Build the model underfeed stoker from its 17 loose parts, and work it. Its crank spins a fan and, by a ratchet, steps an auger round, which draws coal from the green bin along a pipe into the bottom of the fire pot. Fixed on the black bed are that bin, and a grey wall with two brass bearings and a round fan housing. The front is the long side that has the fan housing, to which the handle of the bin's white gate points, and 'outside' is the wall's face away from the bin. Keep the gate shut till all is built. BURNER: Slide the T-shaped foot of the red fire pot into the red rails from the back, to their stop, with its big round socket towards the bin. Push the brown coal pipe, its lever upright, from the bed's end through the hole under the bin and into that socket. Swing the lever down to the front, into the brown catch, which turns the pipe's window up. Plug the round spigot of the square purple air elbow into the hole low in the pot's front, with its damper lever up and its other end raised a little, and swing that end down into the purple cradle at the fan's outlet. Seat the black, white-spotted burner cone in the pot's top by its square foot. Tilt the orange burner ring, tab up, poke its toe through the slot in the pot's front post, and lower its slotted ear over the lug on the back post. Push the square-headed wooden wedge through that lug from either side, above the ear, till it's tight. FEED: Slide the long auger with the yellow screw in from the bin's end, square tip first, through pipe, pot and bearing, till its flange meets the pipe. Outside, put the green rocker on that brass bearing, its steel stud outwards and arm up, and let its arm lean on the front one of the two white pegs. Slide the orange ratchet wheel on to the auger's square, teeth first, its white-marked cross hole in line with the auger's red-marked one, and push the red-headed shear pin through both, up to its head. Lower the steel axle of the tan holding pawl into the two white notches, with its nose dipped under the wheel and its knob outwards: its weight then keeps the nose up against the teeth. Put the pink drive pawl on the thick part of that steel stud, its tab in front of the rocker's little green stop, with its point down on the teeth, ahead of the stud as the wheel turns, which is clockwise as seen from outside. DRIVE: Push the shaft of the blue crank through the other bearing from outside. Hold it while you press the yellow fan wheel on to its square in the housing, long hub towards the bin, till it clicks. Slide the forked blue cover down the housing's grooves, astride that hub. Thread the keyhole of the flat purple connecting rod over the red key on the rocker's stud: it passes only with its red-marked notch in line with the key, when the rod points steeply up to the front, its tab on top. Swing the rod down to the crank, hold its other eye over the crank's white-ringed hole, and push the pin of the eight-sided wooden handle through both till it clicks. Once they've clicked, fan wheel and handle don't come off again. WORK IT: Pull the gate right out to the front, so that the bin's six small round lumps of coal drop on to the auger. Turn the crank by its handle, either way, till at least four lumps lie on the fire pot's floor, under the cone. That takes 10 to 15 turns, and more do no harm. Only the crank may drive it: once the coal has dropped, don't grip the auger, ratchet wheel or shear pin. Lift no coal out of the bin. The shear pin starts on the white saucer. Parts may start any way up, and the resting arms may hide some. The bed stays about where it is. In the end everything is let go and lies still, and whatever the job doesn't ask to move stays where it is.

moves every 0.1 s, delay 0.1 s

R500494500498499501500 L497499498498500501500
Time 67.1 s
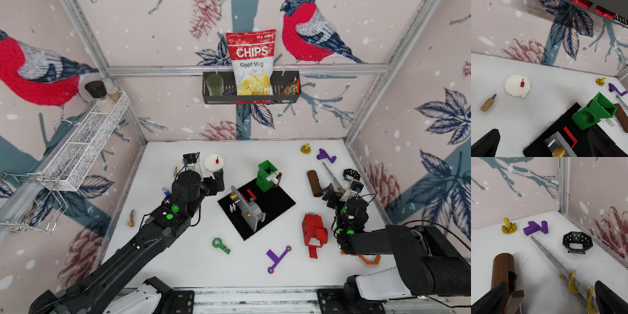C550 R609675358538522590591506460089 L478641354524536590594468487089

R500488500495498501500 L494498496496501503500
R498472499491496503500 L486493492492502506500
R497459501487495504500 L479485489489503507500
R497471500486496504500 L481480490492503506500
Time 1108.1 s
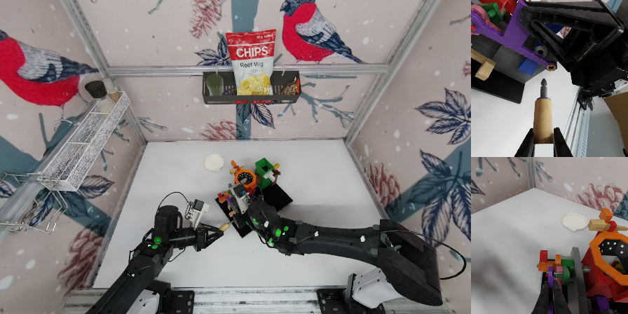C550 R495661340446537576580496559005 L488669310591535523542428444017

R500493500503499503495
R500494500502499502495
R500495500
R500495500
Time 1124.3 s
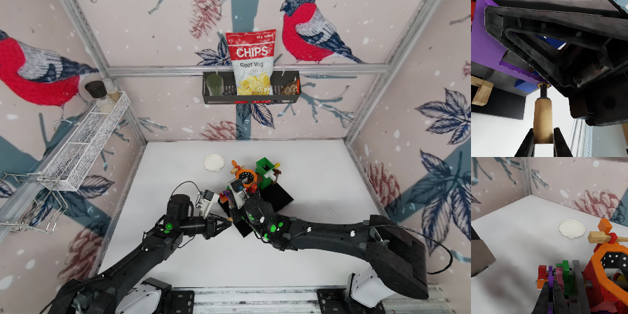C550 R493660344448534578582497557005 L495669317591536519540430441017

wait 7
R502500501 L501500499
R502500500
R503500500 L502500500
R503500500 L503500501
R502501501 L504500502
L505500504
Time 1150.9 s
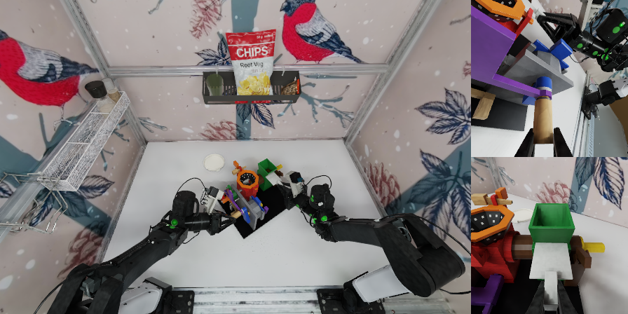C550 R544672362449528581584498554012 L498669321591537519541430441017

R508500490
R507499490
R507500490
R507499490
R507500490
R507500490
R507499490
R508500490
R508500490
R507500490
R505500492
R504500495
R502500497500500500500
R500500500
hold
R502500501
R502500501
R502500501
R502500501
R502500501
R502500501
R502500501
hold
R501500500
R500500499
R500501499500500500530
R500501499500500500530
R501500500500500500519
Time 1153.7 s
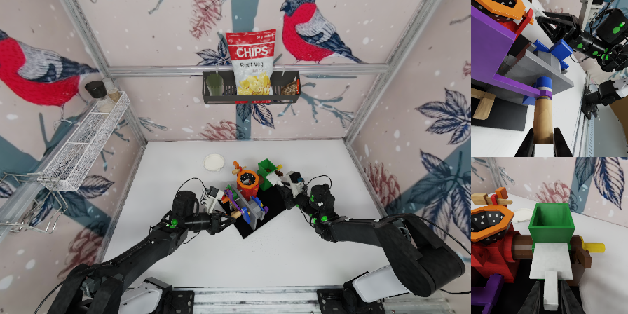C550 R544672362449528581584498554040 L498669321591537519541430441017

hold
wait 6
R504502492499499500500 L496504506500502500490
R508504484497498500500 L492509511500504500490
R513502476497498499500 L492515512500504500490
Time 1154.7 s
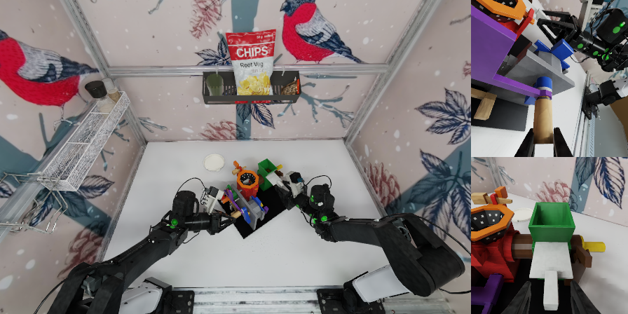C550 R544672361448528581584499554041 L498670322591537519541430441017

R517499471 L495516508500504500490
R518496469 L499515502502504499490
R518498468496499498500 L501515499502503498490
R512492472493499495500 L504517494
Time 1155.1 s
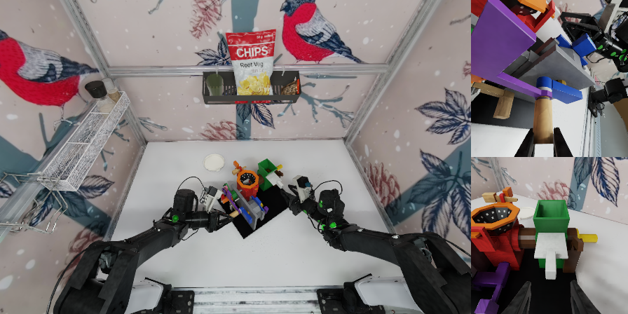C550 R549669354448528581584499554041 L496676324591538517540430441017

R505485477489500493500 L506517489
R494488483482498489500 L509514485
R486492488477497486500 L512511482
R479502491473495483500 L513505480
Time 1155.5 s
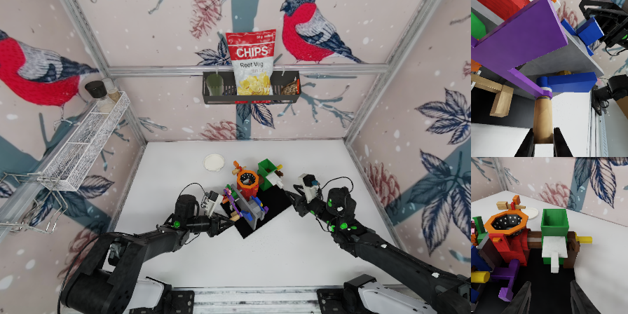C550 R549659350448534578583499555041 L497680322592536517539431439017

R478511491470495480500 L514498480
R478516492470495478500 L511489484
R479514492471495477500 L508484487
R480510492474495476500 L504481492498497500490
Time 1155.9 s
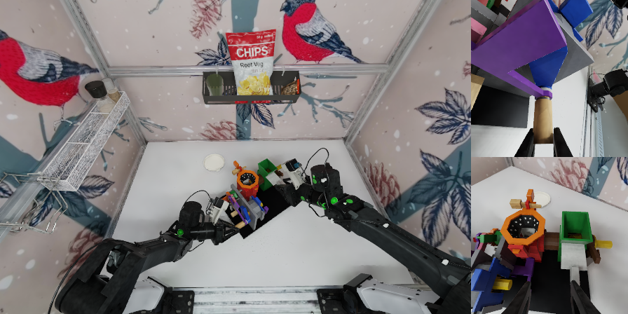C550 R537654352451561562579501562041 L502678314592535515536431438017

R481508493475494476500 L500481497497497501490
R481510492476494475500 L497483503496497502490
R483512492476494475500 L495484506495498503490
R486519491478494474500 L492486510495499503490
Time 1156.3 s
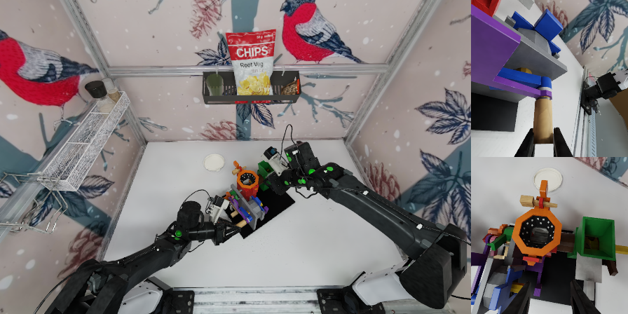C550 R527651355459578548575500566041 L503673314592535517537431437017

R490524490479495474500 L490486513497500502490
R499527487482496478500 L487491517
R505526487485497481500 L486497518
R511519486489498487500 L488505517
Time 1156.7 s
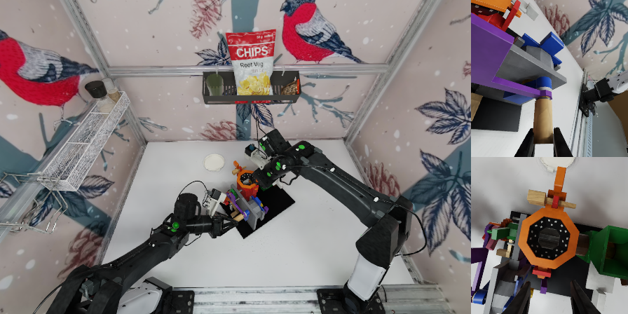C550 R520655356473591532572497570041 L499669319592536518539431439017

R510511489493498491500 L490510514
R505504492497499495500 L493514509499503500490
R501499497500499498500 L495515506499503500490
R500499498 L499515501501503499490
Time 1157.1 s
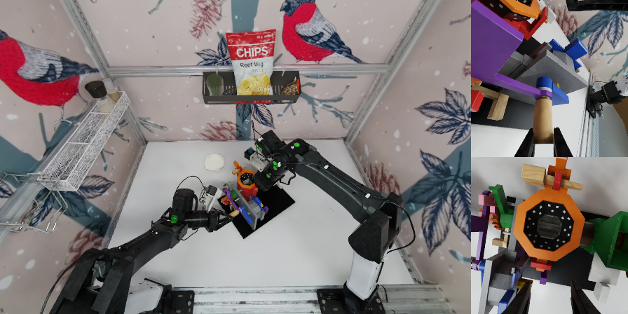C550 R522658354478594527571497570041 L496673324591538518541430441017

R500500498 L501517498
R500500498 L504518493
R500500498 L507518489
R500500498 L509514485
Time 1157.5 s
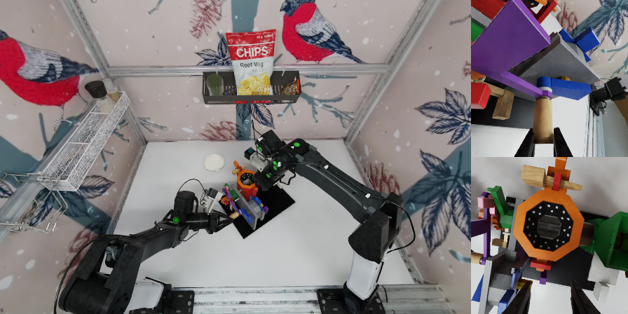C550 R522657354478594527571497570041 L496678324592536517539431439017

R500500498 L512511482
R500500498 L513504481
R500500498 L513497481
R500500498 L510489485
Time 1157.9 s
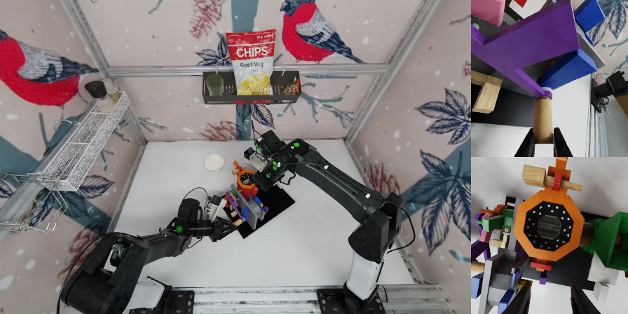C550 R522657354479594527571496570041 L500681317592537515538431438017

R501500498 L508484487498497500490
L504481492497497500490
L501481497497497501490
L497482503496497502490
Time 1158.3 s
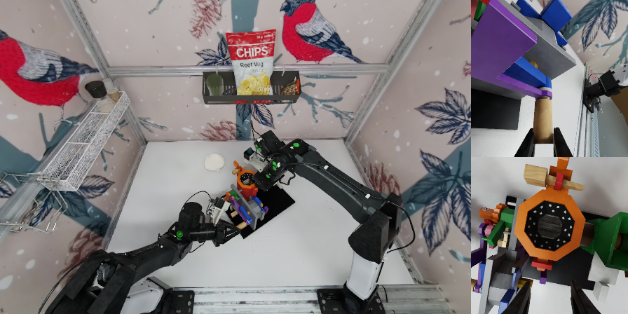C550 R522657354479594527571496570041 L503676314593534516536432437017

L495483506495498502490
L493487509495498502490
L492488510496499501490
L492491510
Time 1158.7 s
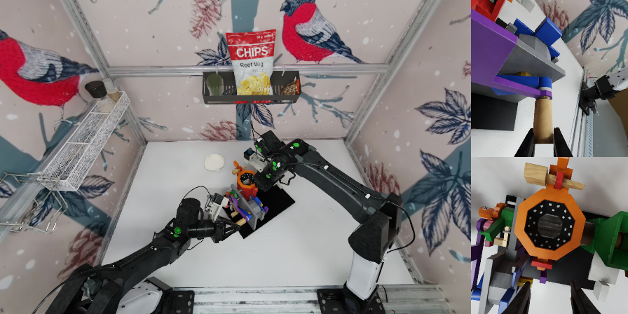C550 R522658354479594527571496570041 L502670316592535516537430439017

L493494508
L494497507
L495499506
L495500507
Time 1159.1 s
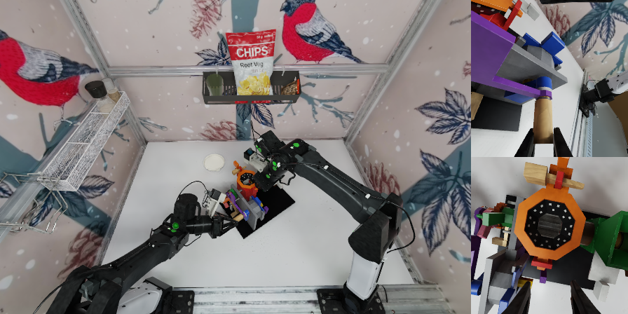C550 R522658354479594527571496570041 L500669319592536518539430440017

L495501506
L495501506
L497501504
hold
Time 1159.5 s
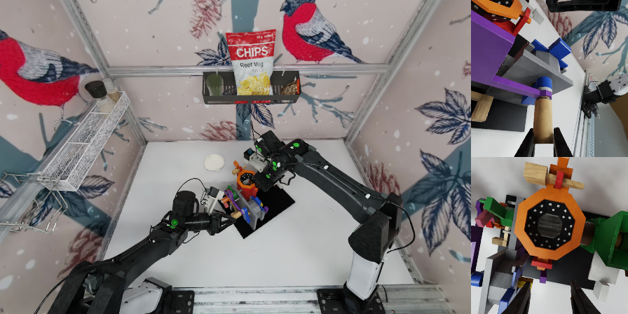C550 R522658354479594527571496570041 L498669321592536518539431440017

hold
L500499498
L500498499
L500499498
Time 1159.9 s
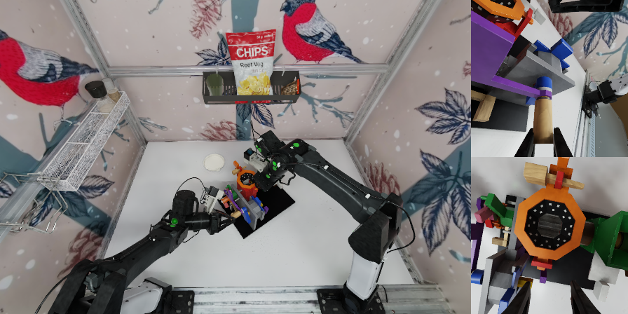C550 R522658354479594527571496570041 L498669321591536518539431440017

hold
hold
hold
hold
hold
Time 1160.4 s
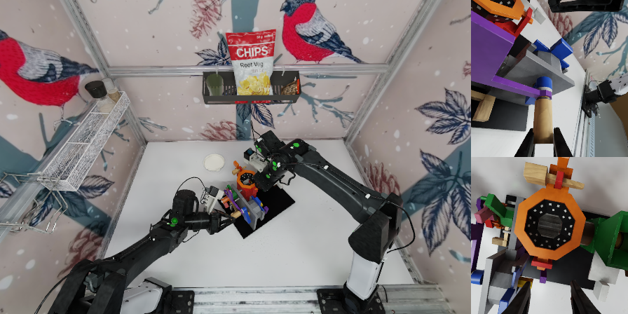C550 R522658354479594527571496570041 L498669321591536518539430440017

hold
hold
hold
hold
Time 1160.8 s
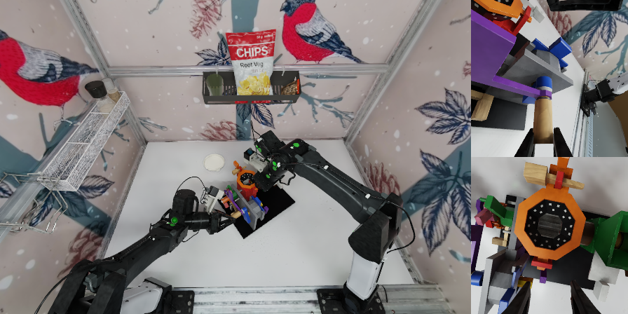C550 R522658354479594527571496570041 L498669321592536516539430440017

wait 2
L496505508502501500490
L493510515503502500490
L492524510501501501490
L495534499500501501490
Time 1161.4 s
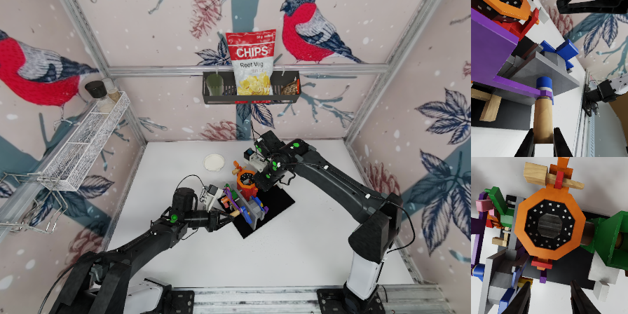C550 R522658354479594527571496570041 L496672323592537516539429441017

L499524494
L504523488501501500490
L508521486500499501490
L512517479500498501490
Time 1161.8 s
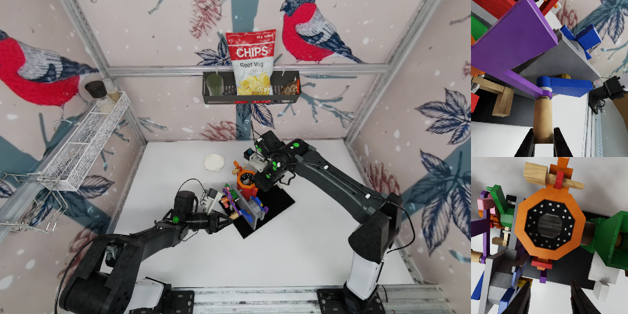C550 R522658354479594527571496570041 L496679323592537515538430440017

L515510475500497501490
L513500476499496501490
L509494478497495502490
L506482489497494502490
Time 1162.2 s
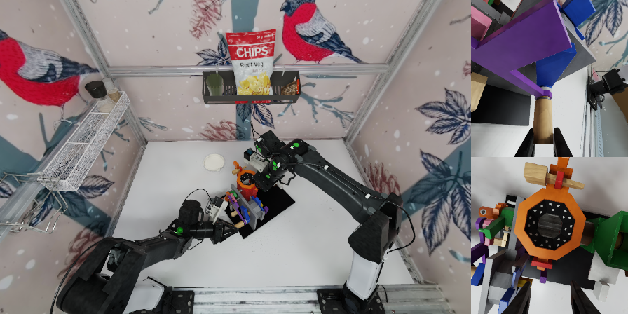C550 R522658354479594527571496570041 L501680315592536513536431438017

L504473497498495501490
L497473505498496501490
L493474511499498501490
L488485515498500501490
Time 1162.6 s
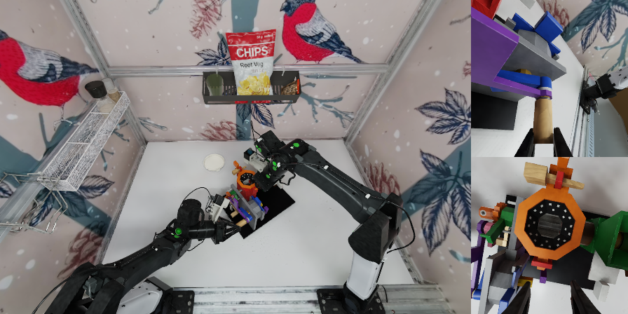C550 R522658354479594527571496570041 L502671315592536516538431439017

L485492519
L486502521
L488509518502503500490
L492521508502503500490
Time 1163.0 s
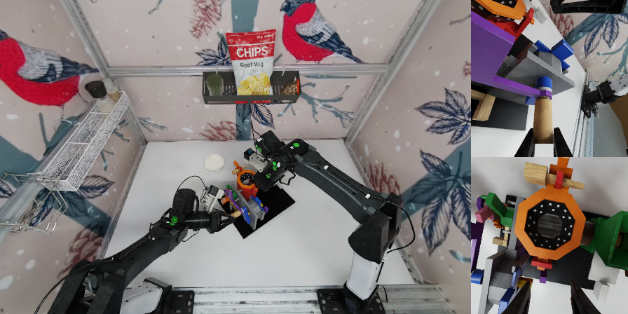C550 R522658354479594527571496570041 L497670323591538517540429442017

L494531500501503500490
L501532492501501500490
L506533486500500500490
L511520481
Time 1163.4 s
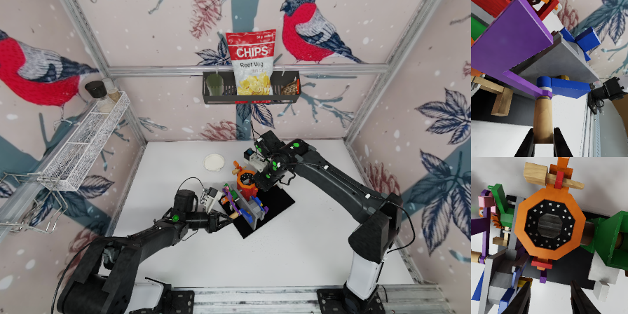C550 R522658354479594527571496570041 L496678323591538515539429441017

L513512479502497500490
L513504476499497501490
L512498476498496502490
L508484486498495501490
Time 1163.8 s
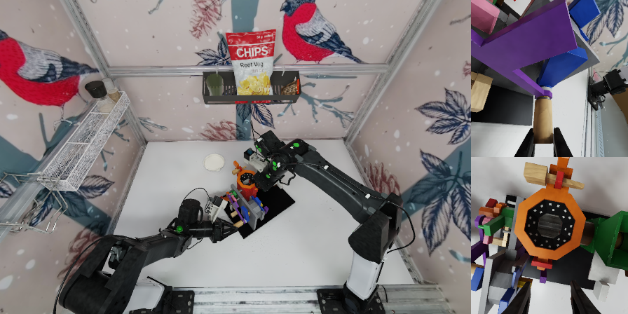C550 R522658354479594527571496570041 L500680316592537513537430438017

L507474493499495501490
L499473501499496501490
L495473507499497501490
L489483513497499501490
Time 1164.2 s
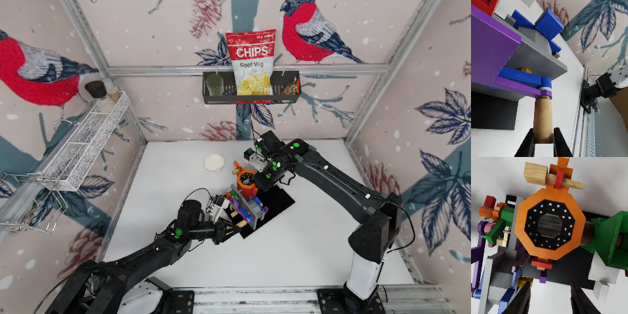C550 R522658354479594527571496570041 L502671315592536516538431438017

L487488517
L485499519
L486508518
L489520510500503501490
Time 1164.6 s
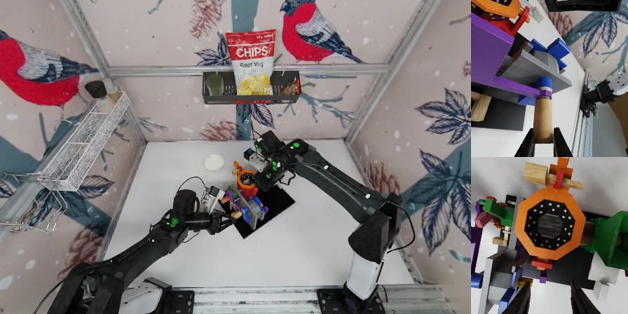C550 R522658354479594527571496570041 L497670322591537517539429441017

L492528504
L499531496500502500490
L504532490500501500490
L510524483501500500490
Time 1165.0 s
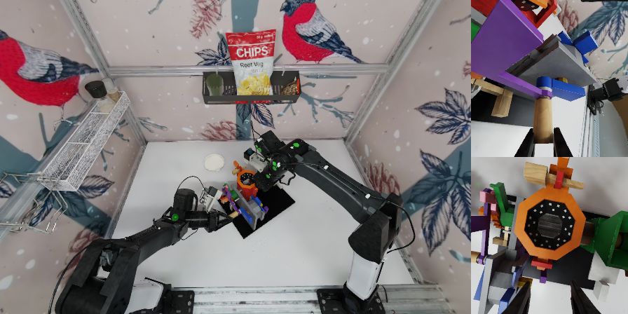C550 R522658354479594527571496570041 L496677324591538515539429442017

L512518479502498500490
L514508477501497501490
L514498477501496500490
L511485484500495501490
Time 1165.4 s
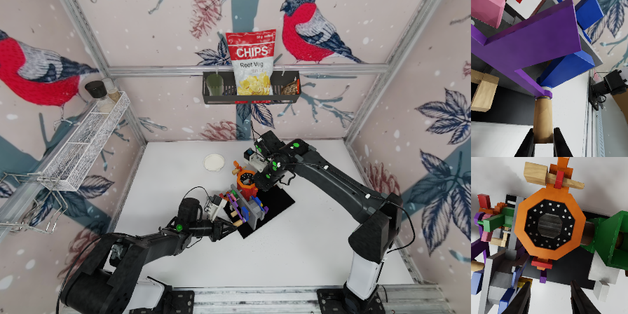C550 R522658354479594527571496570041 L500681317592537513537430439017

L509477490499494501490
L502474498499496501490
L496474504498497501490
L491480511497498502490
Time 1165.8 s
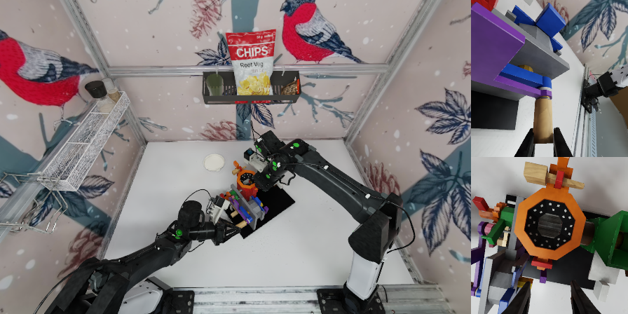C550 R522658354479594527571496570041 L503673314592536516537431437017

L488484515
L485494519499500501490
L485502521
L488517513
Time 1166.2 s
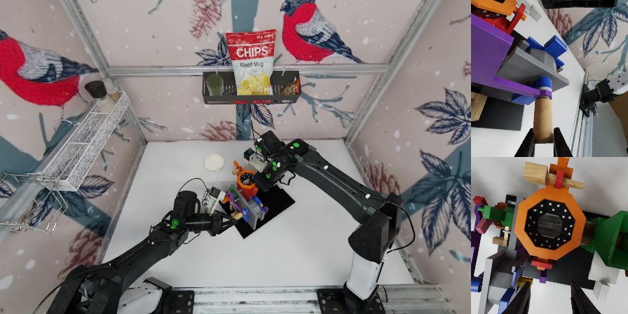C550 R522658354479594527571496570041 L498669321591537517540430441017

L490526507500503500490
L496531499500502500490
L501532494500501500490
L507528486
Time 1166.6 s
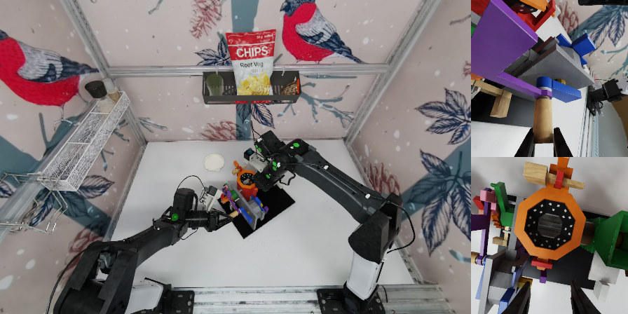C550 R522658354479594527571496570041 L496677323591538515539428442017

L511523482
L513513478501498501490
L515503476501497500490
L513489482501496500490
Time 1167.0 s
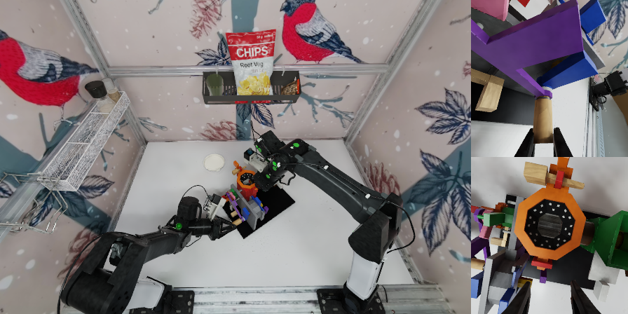C550 R522658354479594527571496570041 L499681318592537513537430439017

L511480488500494501490
L504474495499495501490
L499472500500496501490
L493476508
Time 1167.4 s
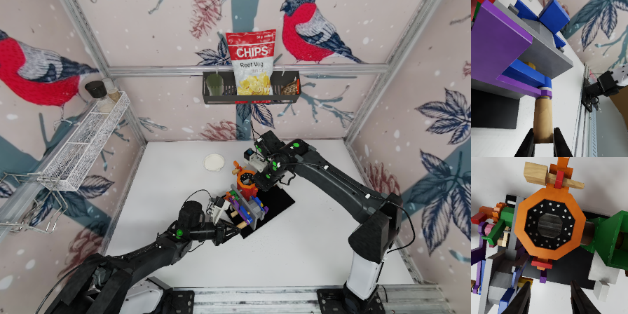C550 R522658354479594527571496570041 L503674314592536515537431437017

L490479512
L488488515498500501490
L488496515
L491502512
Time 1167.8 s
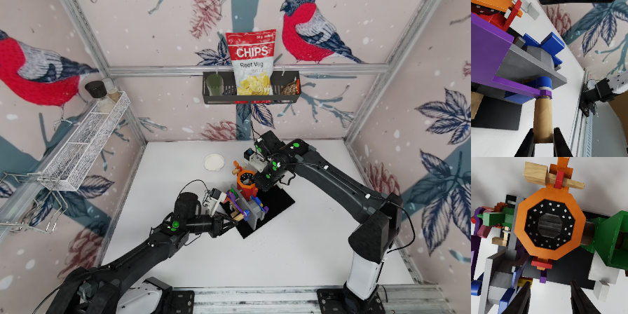C550 R522658354479594527571496570041 L499668319591537517540430440017

L495502505500503500490
L497503504
L498505503
L497507504
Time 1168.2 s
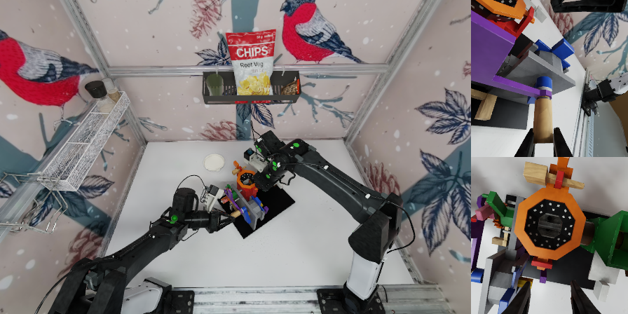C550 R522658354479594527571496570041 L497670322591538516539430440017

L497507504
L498507503
L499507503
L500505502502501499490
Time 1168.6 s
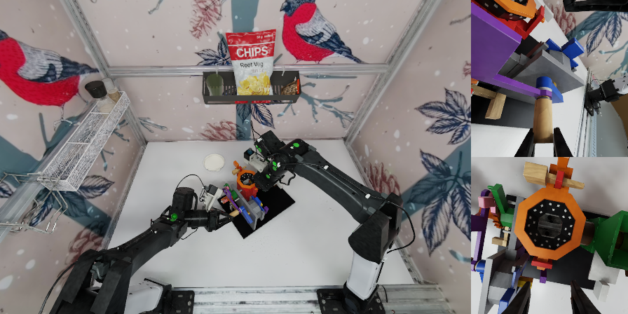C550 R522658354479594527571496570041 L496672324591538516540430441017

hold
hold
hold
hold
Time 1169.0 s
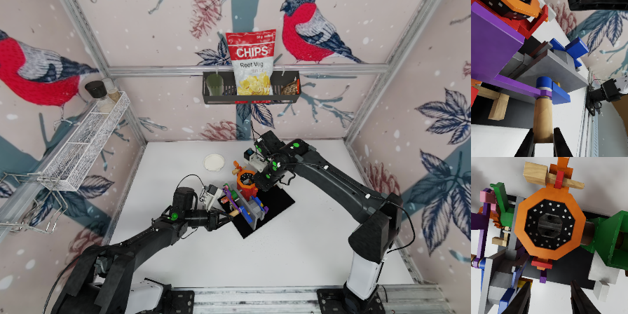C550 R522658354479594527571496570041 L496673324591538516540430441017

hold
hold
hold
hold
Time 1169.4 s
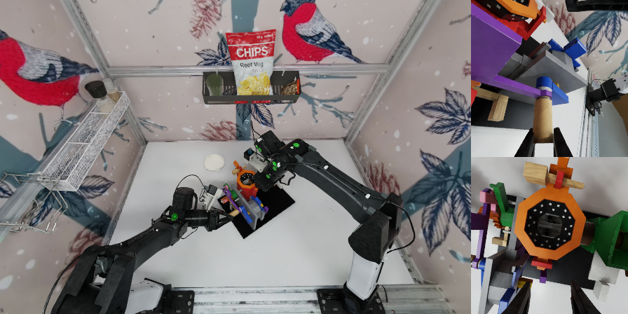C550 R522658354479594527571496570041 L496673324591537516539431439017

hold
hold
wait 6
L498512498
L498524496498499500490
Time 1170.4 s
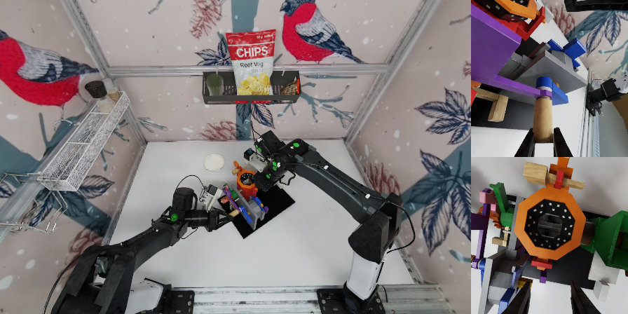C550 R522658354479594527571496570041 L496673324592537516539431439017

L503531491497499501490
L508530485496498501490
L512515483498497500490
L513504481499496500490
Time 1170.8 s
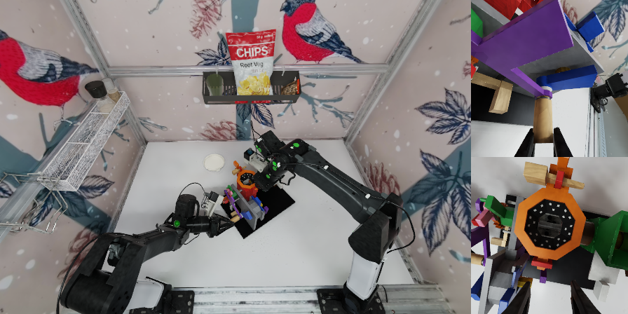C550 R522658354479594527571496570041 L497681320592537515538431439017

L511496482497495501490
L508491483495494503490
L505480493495494502490
L503473501496494502490
